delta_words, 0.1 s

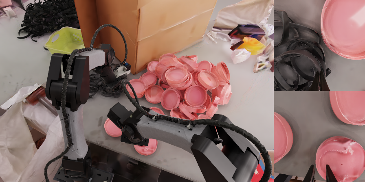R 0 672 309, 3 96 29, 99 2 -16, 21. L -98 665 572, 25 96 14, 64 -5 -77, 3. Camera 717, 0 77 64, 100 0 0

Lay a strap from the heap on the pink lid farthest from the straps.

R right 16 up 22 near 10 tipnear 1 tipright 3 open 1 L right 19 up 50 near 37 tipaway 4 ccw 1 close 3
